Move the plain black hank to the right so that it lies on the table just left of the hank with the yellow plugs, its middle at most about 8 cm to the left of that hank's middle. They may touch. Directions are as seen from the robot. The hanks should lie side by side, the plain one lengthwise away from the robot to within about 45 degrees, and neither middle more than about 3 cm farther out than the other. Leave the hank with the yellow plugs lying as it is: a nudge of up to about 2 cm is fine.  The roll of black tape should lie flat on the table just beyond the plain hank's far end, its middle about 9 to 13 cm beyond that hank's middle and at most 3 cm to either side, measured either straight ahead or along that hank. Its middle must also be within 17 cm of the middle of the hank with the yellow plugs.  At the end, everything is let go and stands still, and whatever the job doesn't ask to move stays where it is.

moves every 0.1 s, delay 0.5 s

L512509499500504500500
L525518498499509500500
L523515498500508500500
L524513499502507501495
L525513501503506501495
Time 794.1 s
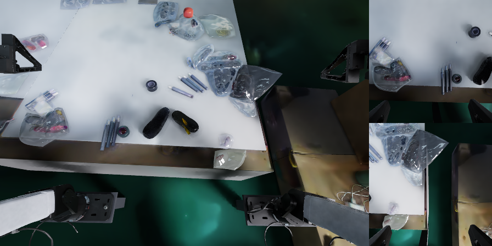C564 R588559305502588548600499498095 L411561311502590545600499498095

L532520499502507501500
L534521500502507500500
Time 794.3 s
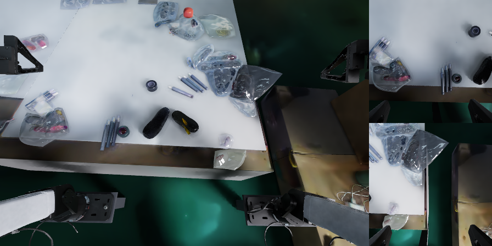C564 R588559305502588548600499498095 L414564310504591542600499494095

L532522501503506500500
L532521502504505500500
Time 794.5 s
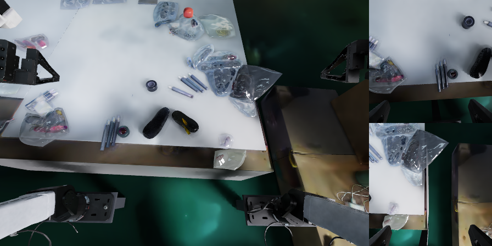C564 R588559305502588548600499498095 L418567309506591541599498489093

L520512504504502500500
L520511505504502499495
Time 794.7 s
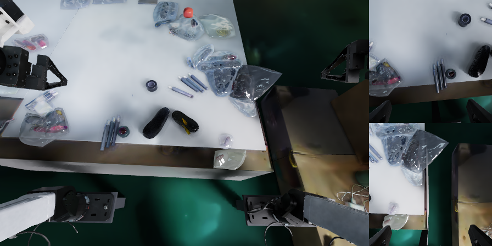C564 R588559305502588548600499498095 L424571308509591540598498482090

L523514505504503499495
L529522502503506500500
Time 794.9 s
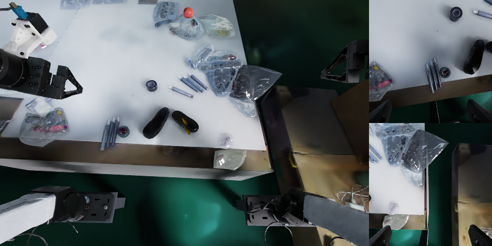C564 R588559305502588548600499498095 L430576307511592538597498476090

L522515502503504500500
L521514504504503499500
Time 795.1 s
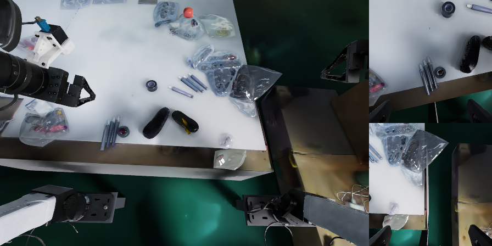C564 R588559305502588548600499498095 L435580306513592537596499471090

L523516505504503499500
L529524502503505500500
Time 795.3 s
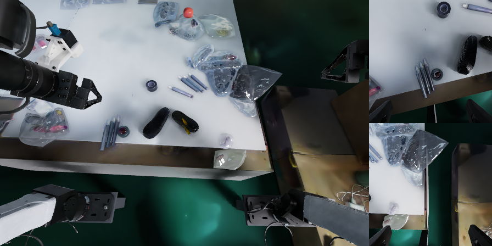C564 R588559305502588548600499498095 L438583307513592538595499470086

L522516503503504499500
L521518505502503499495
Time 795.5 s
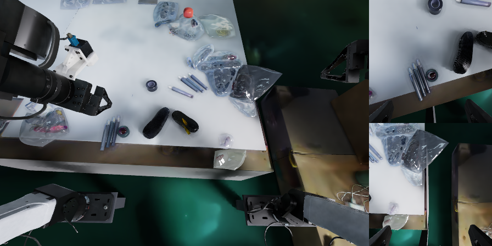C564 R588559305502588548600499498095 L443587305515592535593499464086

L523521506502504499495
L527529504501506500500
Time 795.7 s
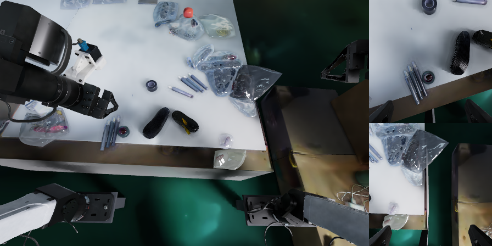C564 R588559305502588548600499498095 L446590306516592536592499462086

L529532503501508500500
L525528505502506499500
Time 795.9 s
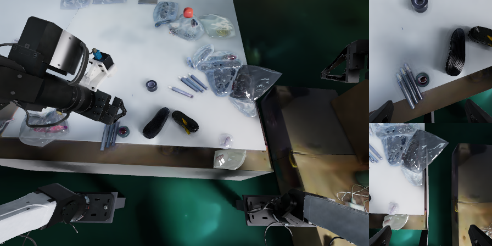C564 R588559305502588548600499498095 L451594304518592535590499457086

L521523506503505499500
L518518506503504498500
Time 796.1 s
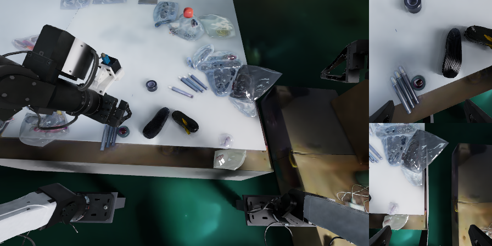C564 R588559305502588548600499498095 L455599304519592534589499454082

L513511506503503498500
L510510505503503499495
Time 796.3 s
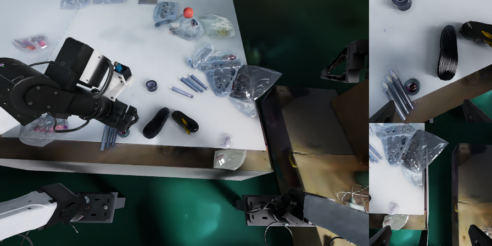C564 R588559305502588548600499498095 L458603303520593532587499450081

L508509504502504499495
L508511502501505500500
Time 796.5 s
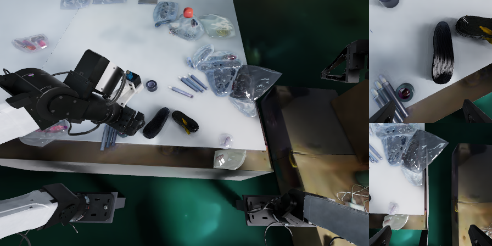C564 R588559305502588548600499498095 L461608303521593531585499447081

L506511501500505500500
L507510501500505500500
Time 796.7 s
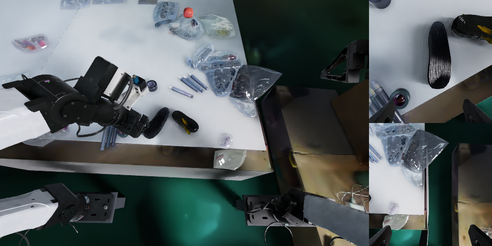C564 R588559305502588548600499498095 L463611304522592531584499445081

L507510500500505500500
L507510500500505499500
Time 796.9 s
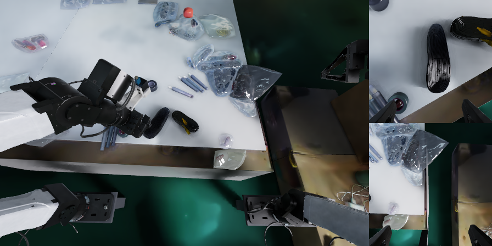C564 R588559305502588548600499498095 L464612304523592532583499444077

L506508499500504499500
L505505499500503499500
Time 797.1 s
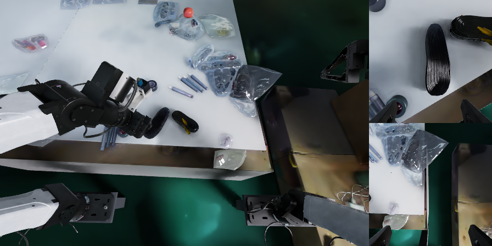C564 R588559305502588548600499498095 L465613305523592532582499443077

L504503499
L504502499
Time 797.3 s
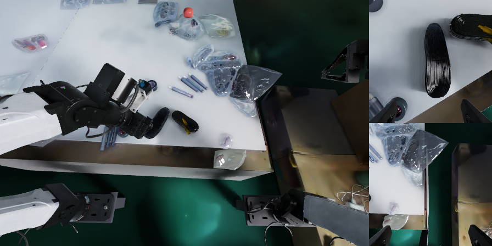C564 R588559305502588548600499498095 L465615305523592532581500442077

L503503498
L502502498
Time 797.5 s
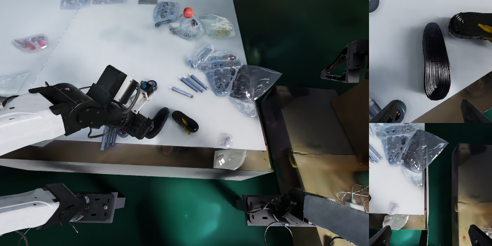C564 R588559305502588548600499498095 L466616305523592531580500441077

L501502499
hold
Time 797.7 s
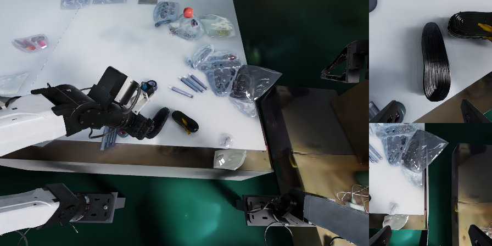C564 R588559305502588548600499498095 L466616305524592532580500440077

hold
hold
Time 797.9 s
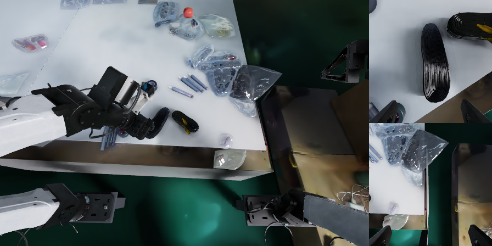C564 R588559305502588548600499498095 L466617305525592531580499439077

hold
L505511502
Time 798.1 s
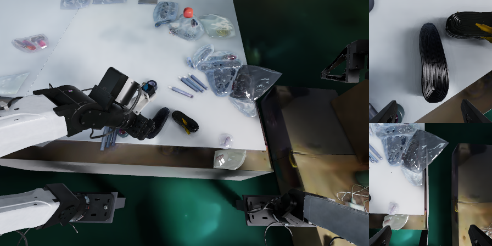C564 R588559305502588548600499498095 L467617305525592531579499439077

L509522504
L511529507
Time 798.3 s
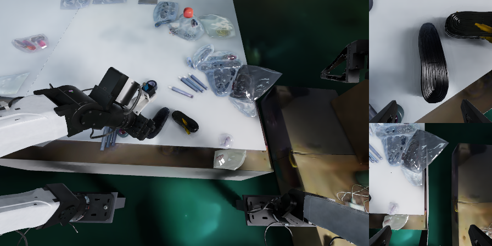C564 R588559305502588548600499498095 L467617305525592531579499439077

L510525510
L510517513503498498500
L508508512504497498500
L507507510503498498500
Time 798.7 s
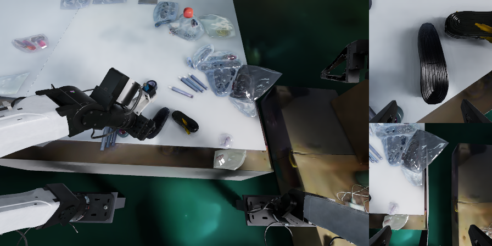C564 R588559305502588548600499498095 L468620304525592530578499438077

L505507509502498499500
L503508507502498499500
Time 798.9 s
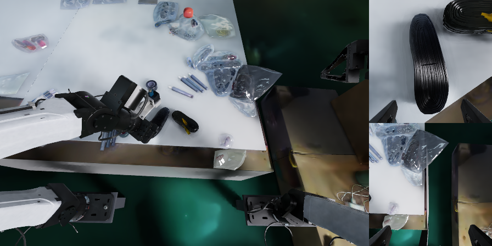C564 R588559305502588548600499498095 L469626304523593527578499437077

L502508506
L502506506
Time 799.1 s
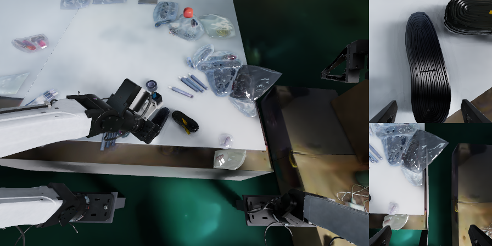C564 R588559305502588548600499498095 L470629306525593528578499437077

L503506507
L502507506
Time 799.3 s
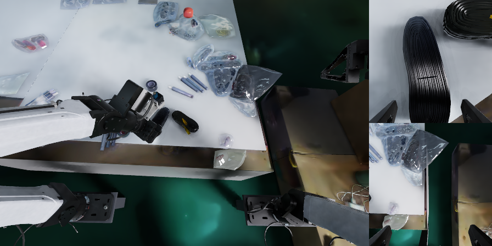C564 R588559305502588548600499498095 L471630307525592529578499437077

L501505505
L500503504
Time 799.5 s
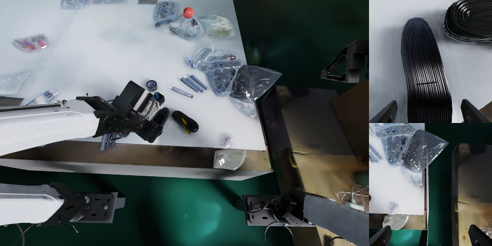C564 R588559305502588548600499498095 L471631307525592529578499437077

L500501503
L500500503
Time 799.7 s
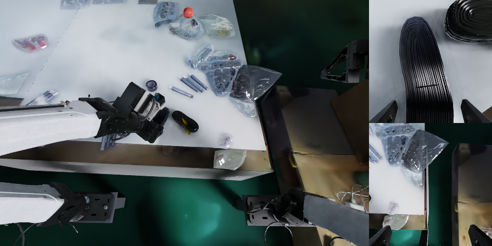C564 R588559305502588548600499498095 L472632308525592529578499437077

L499500502
L499500501
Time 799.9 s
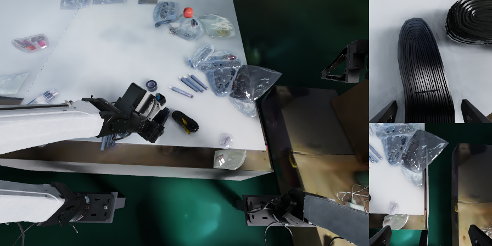C564 R588559305502588548600499498095 L472634308525592530578499437077

L499500501
L499500501500498500460
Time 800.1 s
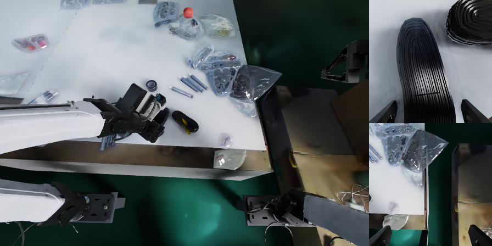C564 R588559305502588548600499498095 L473634308526592530578499437077

L499500501500498501460
L499500501500499501472
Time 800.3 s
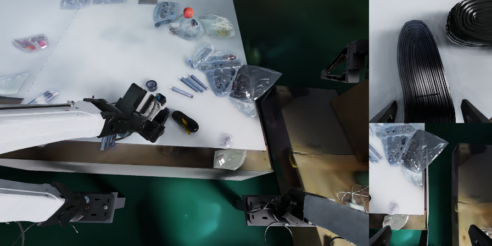C564 R588559305502588548600499498095 L473634308526592530578499437077

L499500501500499501485
L499500501500500501486
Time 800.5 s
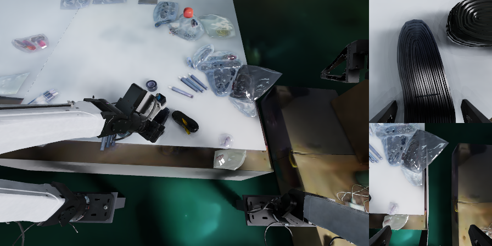C564 R588559305502588548600499498095 L473634308526592530578498438077

L499500501500500501486
L499496501
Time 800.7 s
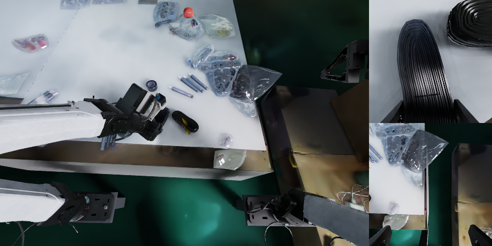C564 R588559305502588548600499498095 L473634308526592530579498438045

L500493501
L501488501500494501490
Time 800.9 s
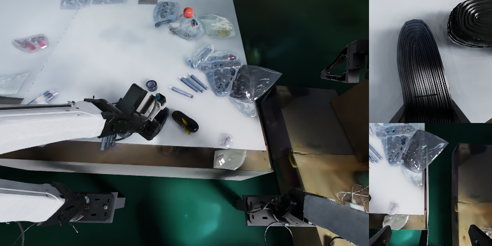C564 R588559305502588548600499498095 L473634308526592530579498439045

L503484501500487500490
L507479501501480499490
L510476502502475498490
L513475503502472498490
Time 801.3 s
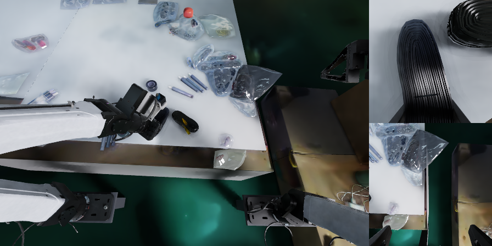C564 R588559305502588548600499498095 L472634308525592530579499439045

L513476503502470498490
L513481502501469499490
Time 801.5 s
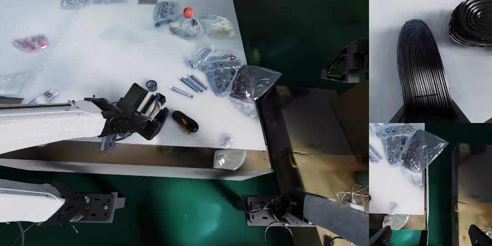C564 R588559305502588548600499498095 L472633308522593530581500442045

L511487500501468500490
L510491499500468500490
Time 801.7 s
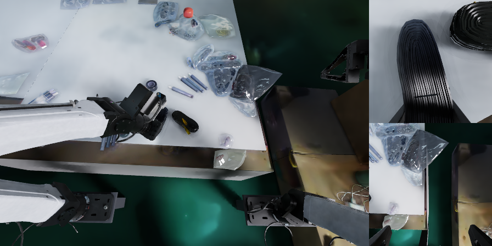C564 R588559305502588548600499498095 L474631307518593532587500450045

L510492499501467500490
L509495499501467500490
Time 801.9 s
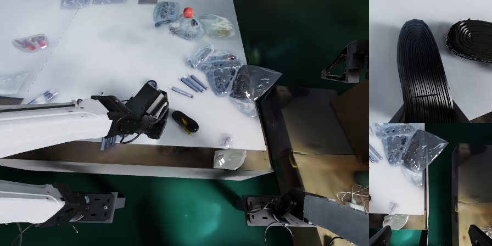C564 R588559305502588548600499498095 L478627308515592536592500461045

L507498499501467501490
L502502499501468501490
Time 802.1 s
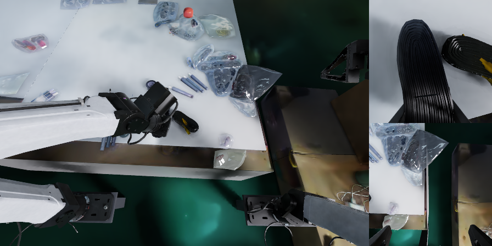C564 R588559305502588548600499498095 L482626308511592537597500474045

L498505499501468502490
L495507499501472502490
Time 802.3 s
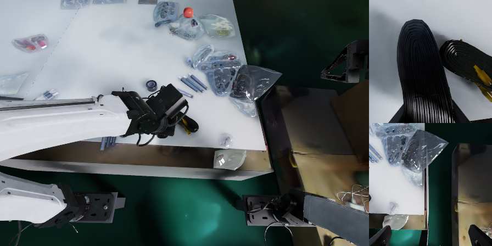C564 R588559305502588548600499498095 L485625307505592538599500488045

L492509499501476502490
L490510498500484502490
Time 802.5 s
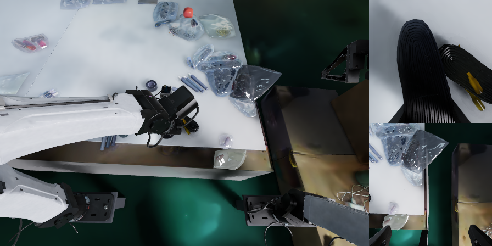C564 R588559305502588548600499498095 L488626307500592538600499502045

L492510498500491502490
L495506500501495501490
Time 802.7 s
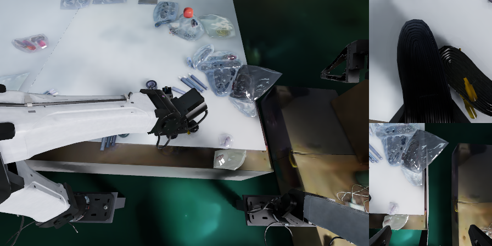C564 R588559305502588548600499498095 L491627307493592538598499520045

L496505501
L495506501
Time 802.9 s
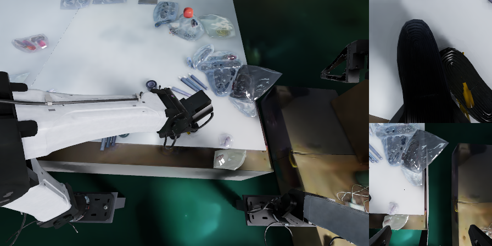C564 R588559305502588548600499498095 L491628307489592538596499529045

L493507500
L492508500
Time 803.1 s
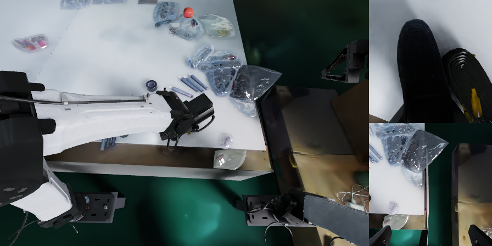C564 R588559305502588548600499498095 L490630307486592537594500534045

L493505500
L493503500
